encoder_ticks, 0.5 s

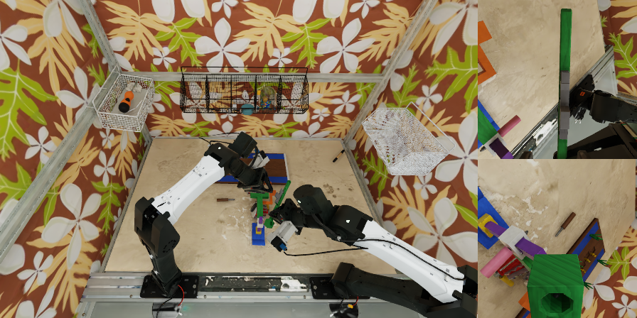R joints 49 58 55 -41 -7 -97, 183 -58 213, 36 61 -70, 35 61 71, 12. L joints -39 102 103 -65 38 -27, 257 -36 254, -12 -70 -70, -32 -64 70, 31. Camera -109 64 874, 63 0 -78, 0 -100 1
2610,2712,2678,1580,1969,940,12,1605,3205,3224,1313,2482,1746,31

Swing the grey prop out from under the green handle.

2610,2712,2678,1580,1969,940,0,1605,3193,3213,1337,2484,1743,32
